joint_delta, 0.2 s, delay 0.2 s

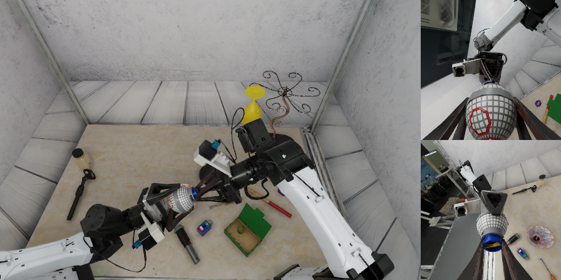R joints 30 78 94 -76 -60 -34, 155 -48 377, -20 88 -43, 94 6 -33, 28. L joints -54 62 25 60 20 53, 149 -3 359, 21 -90 38, -38 -44 -82, 64. Camera -131 -80 895, 66 2 -75, 2 -100 -1

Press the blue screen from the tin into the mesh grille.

R490504508482495483519 L499501501500499499489
